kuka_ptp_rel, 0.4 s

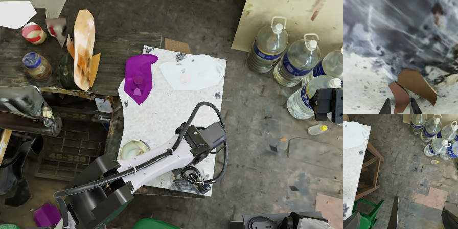R joints -13 77 99 -85 -5 -11, 273 -354 330, 47 -2 -88, -1 -100 1, 92. L joints -59 126 92 -60 -7 89, 225 -21 25, 8 12 -99, -53 84 6, 21. Camera 51 3 915, 34 -1 -94, -5 -100 -1

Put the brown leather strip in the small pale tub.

L: PTP_REL {A1 0.92, A2 -3.55, A3 7.65, A4 -11.78, A5 1.08, A6 -0.43}
L: GRIP(17.3)
